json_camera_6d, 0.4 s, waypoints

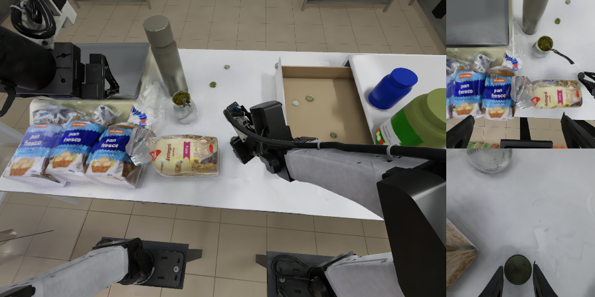R 41 -23 596, -41 -14 90, 78 -58 26, 29. L -232 -103 342, 6 -3 100, 100 3 -6, 92. Camera 566, -3 -44 -90
{"right": {"position": [0.041, -0.023, 0.596], "rotation": [-0.483, -0.806, -0.343, 0.777, -0.575, 0.258], "gripper": 0.029}, "left": {"position": [-0.232, -0.103, 0.342], "rotation": [0.033, -0.999, -0.031, 0.998, 0.035, -0.060], "gripper": 0.092}}

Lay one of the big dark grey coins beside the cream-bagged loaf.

{"right": {"position": [0.036, 0.001, 0.609], "rotation": [-0.491, -0.808, -0.326, 0.755, -0.581, 0.305], "gripper": 0.025}, "left": {"position": [-0.232, -0.103, 0.342], "rotation": [0.033, -0.999, -0.032, 0.998, 0.035, -0.060], "gripper": 0.092}}
